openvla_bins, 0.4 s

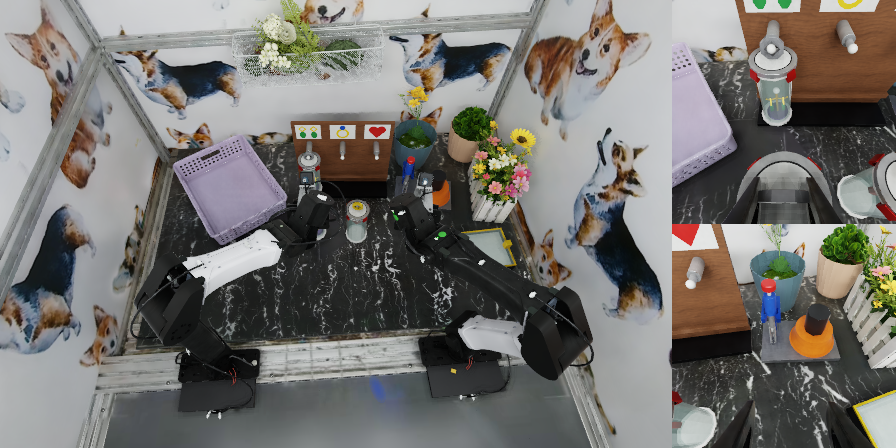R 209 -48 934, 16 -46 87, 98 13 -12, 48. L -66 -58 960, 3 -47 88, 100 0 -3, 30. Camera 977, -2 -52 -85

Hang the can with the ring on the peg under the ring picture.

128 128 128 128 129 129 133 133 106 133 128 128 128 49
